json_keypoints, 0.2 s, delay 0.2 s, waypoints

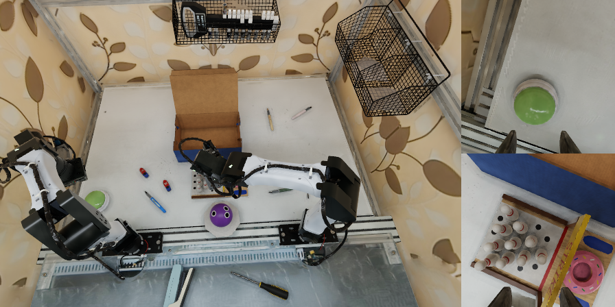R 198 4 122, 44 20 -88, 39 -92 -1, 40. L 196 465 143, 14 10 -98, 36 -93 -4, 38. Camera -141 -33 889, 48 -2 -88, -6 -100 -1
{"right": {"points": [145.3, -19.9, 227.8, 185.8, 31.6, 122.8, 209.4, -24.0, 122.0]}, "left": {"points": [178.8, 453.4, 260.8, 206.2, 438.5, 141.4, 185.3, 492.1, 143.8]}}

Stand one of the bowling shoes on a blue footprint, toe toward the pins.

{"right": {"points": [137.7, 43.3, 229.4, 189.9, 101.1, 133.3, 213.2, 46.3, 131.5]}, "left": {"points": [178.2, 447.4, 261.6, 207.4, 428.7, 143.1, 187.5, 483.6, 143.9]}}
